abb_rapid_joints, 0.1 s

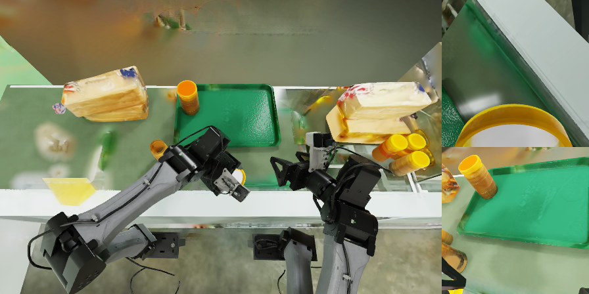R joints -21 41 50 -52 -42 -9, 229 -190 246, 74 45 -50, 31 -89 -35, 90. L joints -43 80 63 -45 25 84, 198 -46 152, 3 -58 -81, -71 56 -42, 69. Camera 19 -2 813, 39 -1 -92, 2 -100 2
T_ROB_R: MoveAbsJ [-20.5,41.1,49.9,-51.7,-42.3,-9.3], vmax, fine, tool0;
T_ROB_R: g_MoveTo 90.4;
T_ROB_L: MoveAbsJ [-43.4,80.2,63.0,-44.7,24.5,84.5], vmax, fine, tool0;
T_ROB_L: g_MoveTo 68.8;

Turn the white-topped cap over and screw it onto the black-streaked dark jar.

T_ROB_R: MoveAbsJ [-10.5,33.5,37.4,-30.2,-58.4,4.3], vmax, fine, tool0;
T_ROB_R: g_MoveTo 90.9;
T_ROB_L: MoveAbsJ [-34.9,58.1,48.9,-32.1,46.3,89.5], vmax, fine, tool0;
T_ROB_L: g_MoveTo 27.9;
